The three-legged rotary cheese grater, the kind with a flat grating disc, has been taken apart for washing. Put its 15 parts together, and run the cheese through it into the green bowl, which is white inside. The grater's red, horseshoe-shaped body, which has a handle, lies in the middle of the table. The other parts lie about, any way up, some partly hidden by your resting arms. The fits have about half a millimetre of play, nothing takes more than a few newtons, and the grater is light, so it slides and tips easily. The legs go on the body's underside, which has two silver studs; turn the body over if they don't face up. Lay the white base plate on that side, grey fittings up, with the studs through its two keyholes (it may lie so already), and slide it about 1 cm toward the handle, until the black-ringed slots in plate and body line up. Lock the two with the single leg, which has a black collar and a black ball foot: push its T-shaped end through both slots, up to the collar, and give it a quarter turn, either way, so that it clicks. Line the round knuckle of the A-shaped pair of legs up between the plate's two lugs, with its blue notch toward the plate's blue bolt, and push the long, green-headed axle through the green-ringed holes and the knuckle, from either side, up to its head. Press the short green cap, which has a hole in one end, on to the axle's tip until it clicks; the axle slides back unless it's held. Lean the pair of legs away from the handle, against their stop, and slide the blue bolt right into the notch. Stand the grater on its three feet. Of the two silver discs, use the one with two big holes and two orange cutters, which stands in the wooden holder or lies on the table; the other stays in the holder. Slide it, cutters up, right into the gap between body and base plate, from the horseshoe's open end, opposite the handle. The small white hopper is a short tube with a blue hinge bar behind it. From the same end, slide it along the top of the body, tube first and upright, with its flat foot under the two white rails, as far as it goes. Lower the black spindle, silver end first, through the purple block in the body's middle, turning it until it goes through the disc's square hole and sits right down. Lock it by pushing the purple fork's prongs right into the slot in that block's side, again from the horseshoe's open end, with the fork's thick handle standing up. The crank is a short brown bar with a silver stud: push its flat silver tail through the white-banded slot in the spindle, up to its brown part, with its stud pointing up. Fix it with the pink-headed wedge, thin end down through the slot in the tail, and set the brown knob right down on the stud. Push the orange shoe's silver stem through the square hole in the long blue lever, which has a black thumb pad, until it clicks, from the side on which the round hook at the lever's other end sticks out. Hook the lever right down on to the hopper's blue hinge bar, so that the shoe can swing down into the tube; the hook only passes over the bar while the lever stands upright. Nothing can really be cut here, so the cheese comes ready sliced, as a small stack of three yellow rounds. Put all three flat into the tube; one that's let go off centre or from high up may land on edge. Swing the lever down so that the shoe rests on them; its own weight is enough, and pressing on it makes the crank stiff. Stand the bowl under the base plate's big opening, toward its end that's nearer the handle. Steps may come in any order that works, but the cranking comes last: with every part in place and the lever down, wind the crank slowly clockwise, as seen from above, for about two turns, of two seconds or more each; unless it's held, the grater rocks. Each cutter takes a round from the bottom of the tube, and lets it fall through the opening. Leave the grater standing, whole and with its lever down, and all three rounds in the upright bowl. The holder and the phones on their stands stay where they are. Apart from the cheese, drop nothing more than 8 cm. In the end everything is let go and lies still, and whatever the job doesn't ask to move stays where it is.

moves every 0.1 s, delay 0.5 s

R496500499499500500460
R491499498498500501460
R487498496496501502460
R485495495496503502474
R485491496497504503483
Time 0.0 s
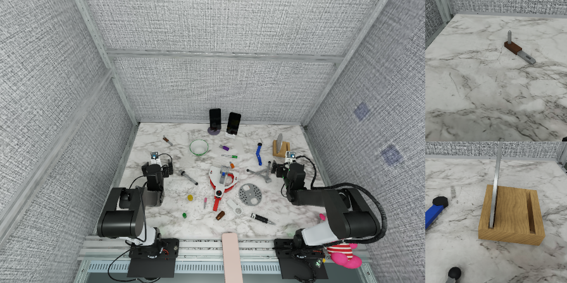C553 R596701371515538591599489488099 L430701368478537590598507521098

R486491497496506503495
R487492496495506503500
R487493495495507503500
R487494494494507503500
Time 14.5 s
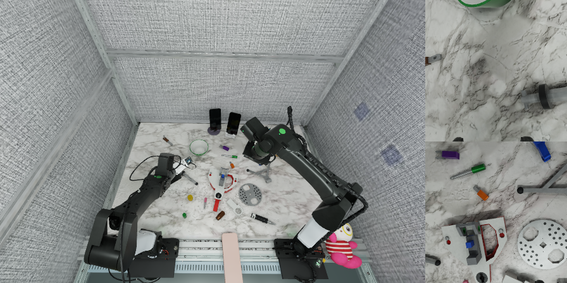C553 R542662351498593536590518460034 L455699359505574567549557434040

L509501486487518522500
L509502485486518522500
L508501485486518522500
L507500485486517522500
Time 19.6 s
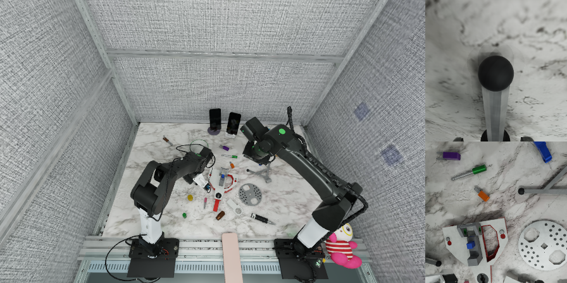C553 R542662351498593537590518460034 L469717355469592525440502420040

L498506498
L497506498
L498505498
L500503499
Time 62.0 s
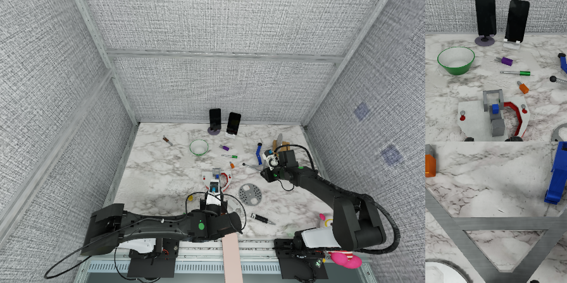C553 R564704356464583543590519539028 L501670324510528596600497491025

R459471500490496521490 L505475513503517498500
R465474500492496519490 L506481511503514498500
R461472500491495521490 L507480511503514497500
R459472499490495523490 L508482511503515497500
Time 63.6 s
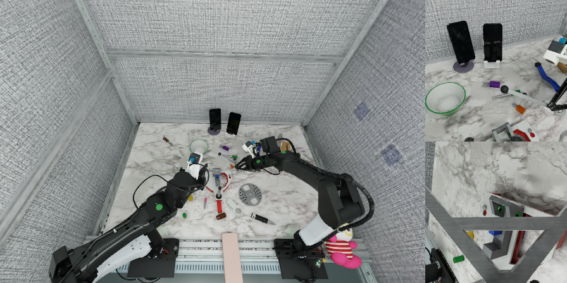C553 R526691355419558509559578523028 L488656341541527587591498458025

R476474503498495517490 L510493508512519493500
R478476501499495516490 L509491508513518493500
R480479501499494515490 L509490508513516493500
R481482499499494513490 L507491508513514494500
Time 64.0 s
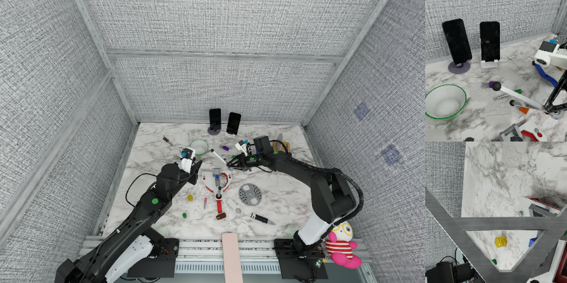C553 R517688355411546504546588516028 L484661347550527582586494449025

R482484499499494513490 L506492508513513494500
R483484498499495512490 L505494507513512495500
R485484498500495512490 L505496507513511495500
R486485498500495511490 L505496506514510496500
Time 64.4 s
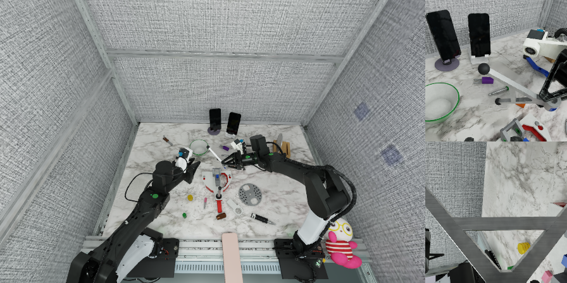C553 R511685356406535501535593511028 L483668350561526575579491439025

R489485499502495509490 L505489505514508496500
R490486499502496509490 L505487505514507496500
R491487498502496508490 L504485505514506496500
R492487498503496508490 L503490505512506497500
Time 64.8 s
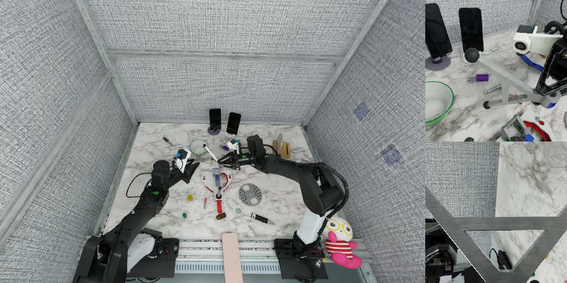C553 R506684356404528498528596507028 L482674352567524571574490434025

R494488498503496507490 L503489504511505497500
R495489498503496506490 L503487504511505497500
R495489498503496506490 L503488504511505497500
R494490498503496506490 L502490504510504498500
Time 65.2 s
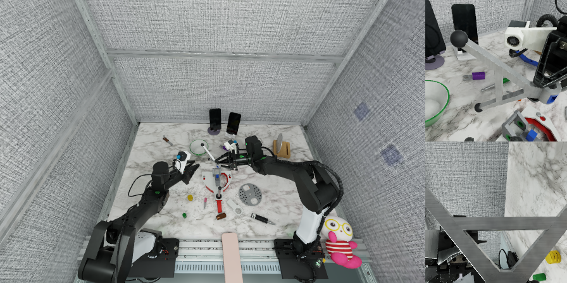C553 R503684356403522497522597504028 L482678353570521568571491430025

R494490497503496506490 L502492504509504498500
R494490497504496505490 L502491504509504498500
R496490497504496505490 L502490504509504498500
R497490498504496504490 L502488503509504498500
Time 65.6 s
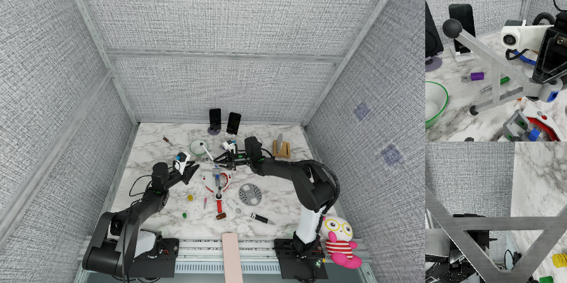C553 R502683357402519496519598502028 L482680354572519567569491428025

R498490498504497504490 L502486502509503498500
R499490498505497503490 L502486502509503498500
R499490498505497503490 L503487502508503498500
R499491498505497503490 L503487502508503498500
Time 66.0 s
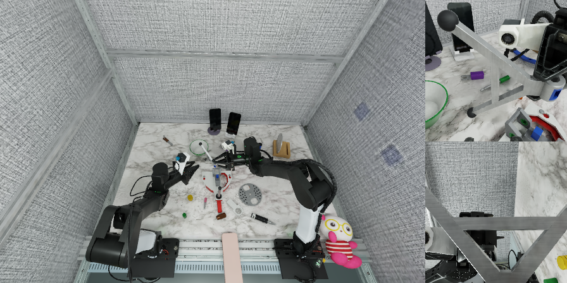C553 R500683356402517495517599501028 L481683354573519566568491428025

R499492498505497503490 L502488502507502499500
R499493499504498502490 L501488502506501499500
R499495500503499501490 L501490502505501499500
R500497501 L500493502503500500500
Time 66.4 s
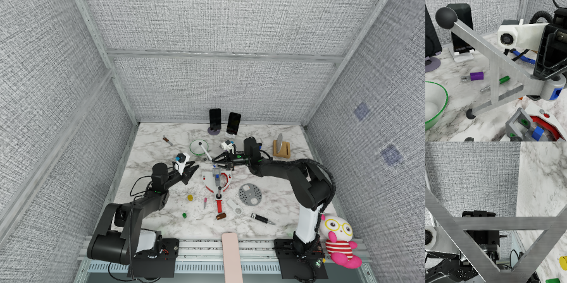C553 R500683356401516495516599501028 L481682354573517566568492427025

R500497501 L500496502
R500498501 L500498502
R500498502 L500498502
R500497501 L500498502
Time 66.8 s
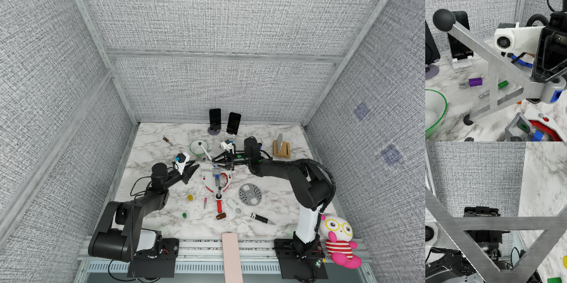C553 R500682355401514493514599504028 L482680355575514565566495425025

R500498501 L500498502
R500498501
R500498501
R500498501
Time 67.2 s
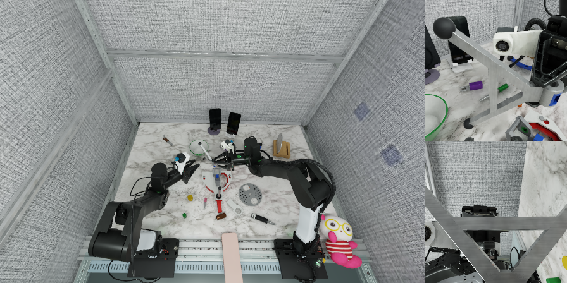C553 R500682355401514493514599505028 L482680355575513565566496425025

R500498501
hold
hold
hold
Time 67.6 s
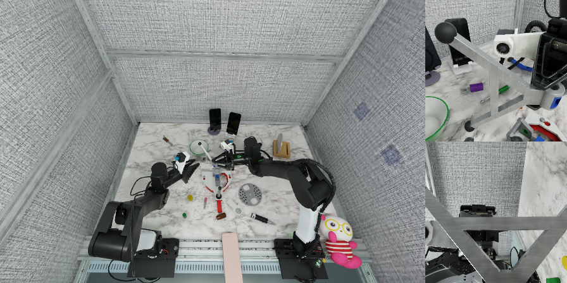C553 R500682355401514493514599505028 L482679355575512565566496425025

hold
hold
hold
L507501505
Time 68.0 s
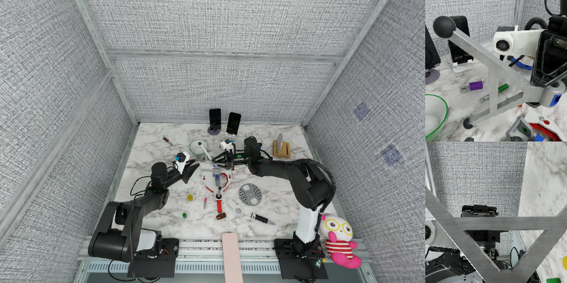C553 R500681356401514493513599505028 L482679355575513565566495425025

L515502511501500499500
L522504517
L522506518
L517502517
L513499515
L512499513
